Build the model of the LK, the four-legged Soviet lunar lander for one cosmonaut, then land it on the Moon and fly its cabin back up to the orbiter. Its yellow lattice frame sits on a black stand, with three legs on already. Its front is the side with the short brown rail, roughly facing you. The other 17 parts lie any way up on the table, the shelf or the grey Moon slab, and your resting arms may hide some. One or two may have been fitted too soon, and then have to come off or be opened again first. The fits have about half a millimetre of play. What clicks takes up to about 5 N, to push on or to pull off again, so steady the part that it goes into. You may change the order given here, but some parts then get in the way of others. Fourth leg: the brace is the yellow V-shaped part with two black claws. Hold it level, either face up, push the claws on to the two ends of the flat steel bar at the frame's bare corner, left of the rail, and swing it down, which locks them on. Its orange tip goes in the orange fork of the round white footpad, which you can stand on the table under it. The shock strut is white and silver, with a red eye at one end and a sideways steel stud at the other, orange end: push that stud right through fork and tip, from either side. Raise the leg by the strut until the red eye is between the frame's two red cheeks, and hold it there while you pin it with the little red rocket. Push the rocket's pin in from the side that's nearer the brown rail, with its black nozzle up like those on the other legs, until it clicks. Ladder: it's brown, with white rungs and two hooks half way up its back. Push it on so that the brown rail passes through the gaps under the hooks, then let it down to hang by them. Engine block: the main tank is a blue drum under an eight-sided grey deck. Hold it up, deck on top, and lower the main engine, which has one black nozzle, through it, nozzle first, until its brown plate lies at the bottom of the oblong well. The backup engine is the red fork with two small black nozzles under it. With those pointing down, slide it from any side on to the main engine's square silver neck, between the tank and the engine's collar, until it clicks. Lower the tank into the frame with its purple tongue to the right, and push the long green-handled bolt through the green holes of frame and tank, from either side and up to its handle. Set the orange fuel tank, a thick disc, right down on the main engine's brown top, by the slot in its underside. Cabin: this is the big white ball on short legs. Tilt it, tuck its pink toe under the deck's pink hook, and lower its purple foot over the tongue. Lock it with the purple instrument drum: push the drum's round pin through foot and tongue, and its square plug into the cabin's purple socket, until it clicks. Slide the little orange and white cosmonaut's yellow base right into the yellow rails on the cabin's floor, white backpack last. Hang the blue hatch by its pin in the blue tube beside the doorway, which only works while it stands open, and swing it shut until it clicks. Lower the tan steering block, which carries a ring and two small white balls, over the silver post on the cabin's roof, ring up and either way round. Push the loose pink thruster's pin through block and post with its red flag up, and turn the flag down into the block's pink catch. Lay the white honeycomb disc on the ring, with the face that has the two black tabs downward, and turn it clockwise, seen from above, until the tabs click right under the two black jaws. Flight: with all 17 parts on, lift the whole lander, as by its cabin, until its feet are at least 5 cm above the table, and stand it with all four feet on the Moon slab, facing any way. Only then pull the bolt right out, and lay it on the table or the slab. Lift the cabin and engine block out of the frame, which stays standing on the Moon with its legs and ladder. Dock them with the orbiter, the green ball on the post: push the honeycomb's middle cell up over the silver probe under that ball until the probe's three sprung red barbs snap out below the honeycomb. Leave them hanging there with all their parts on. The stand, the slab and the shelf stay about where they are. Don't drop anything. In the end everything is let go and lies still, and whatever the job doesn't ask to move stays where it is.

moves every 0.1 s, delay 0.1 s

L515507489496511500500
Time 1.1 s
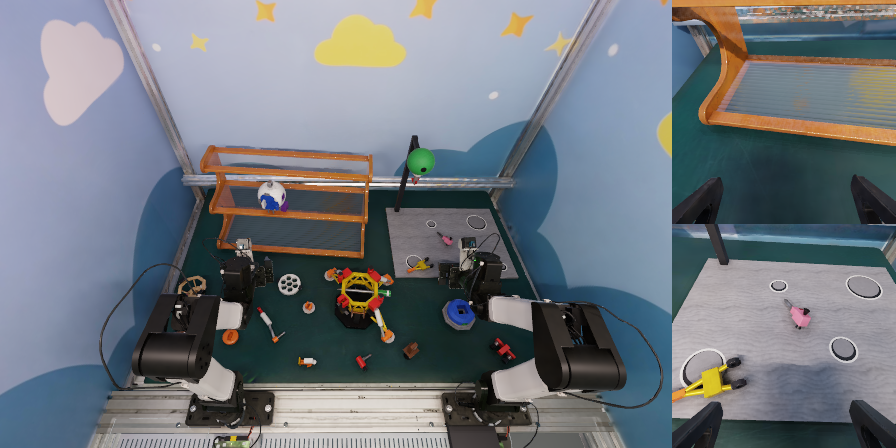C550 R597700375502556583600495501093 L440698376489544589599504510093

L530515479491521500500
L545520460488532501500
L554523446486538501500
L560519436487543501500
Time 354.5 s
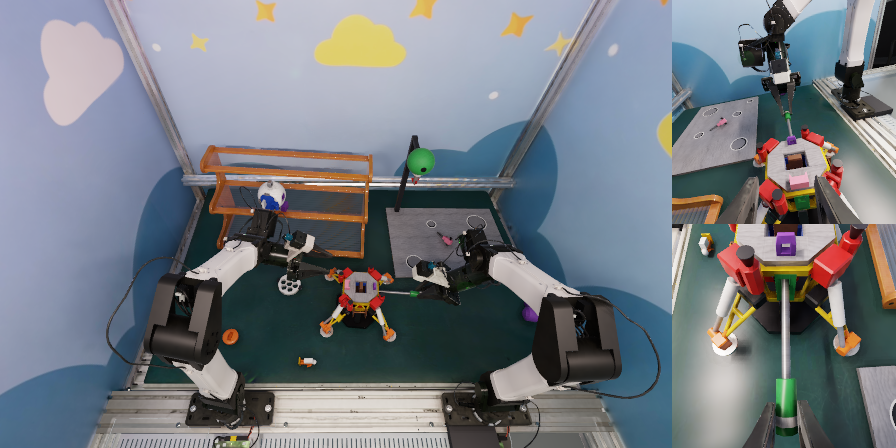C550 R560690344431572505507500600015 L501663350598513488487513402042

R486498503
R487498503
R488498503
R490498503
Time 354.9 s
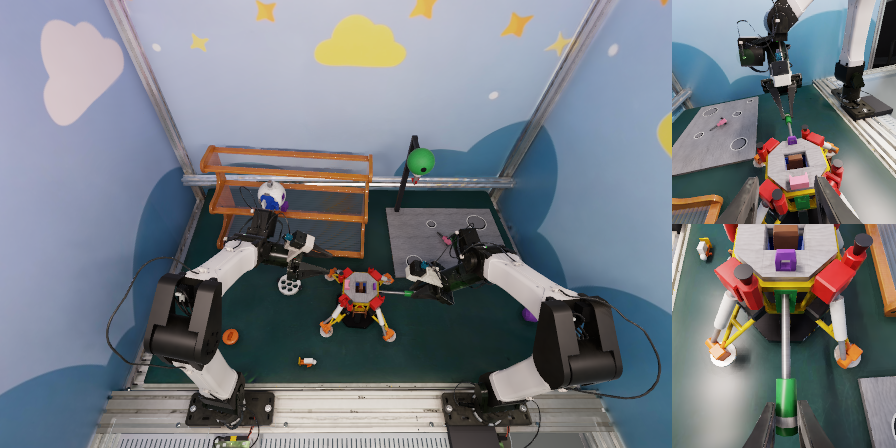C550 R555690344431573505507500600015 L501663350598513488487513402042

R491498502
R491498502
R491498501
R493498501
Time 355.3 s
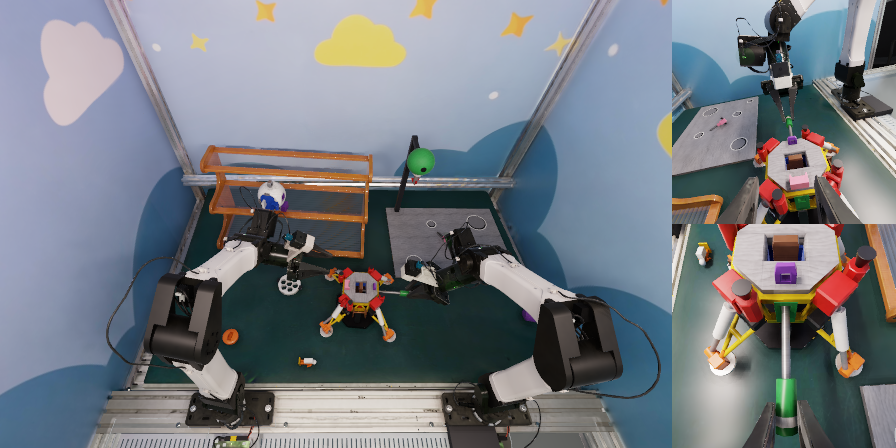C550 R553690344432573505507500600015 L501663350598513488487513402042

R496499501
R498499502
R498499502
R498498502
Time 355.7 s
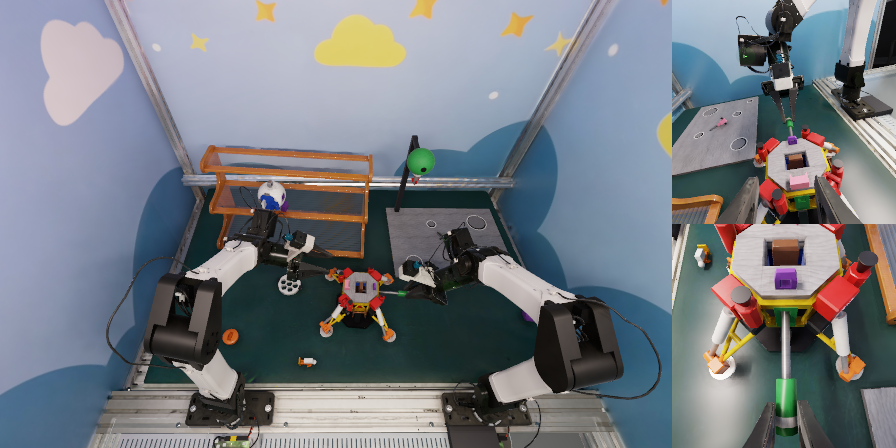C550 R552690344432573505508500600015 L501663350598513488487513402042

R498498502
R499498502
R499498502
R499498502
R499498502
R499498502
R498498502
R499498502
R499499501
R499499501
R495499502
R491498503
R487498503501500500490
R486498503
R486498504
R487498504
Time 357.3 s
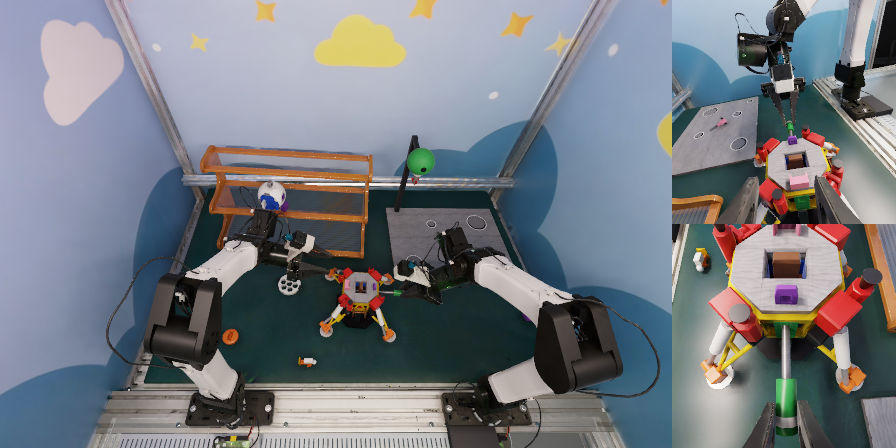C550 R548690344432573506507499600015 L501663350598513488487513402042

R491498503
R491499503
R491499503
R490499503
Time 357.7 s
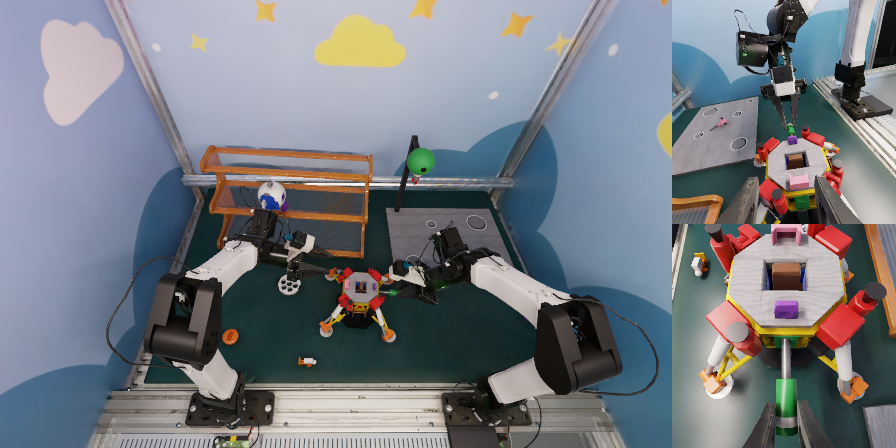C550 R546690344432573506508499600015 L501663350598513488487513402042

R490499502
R490499501
R490499501
R492499501
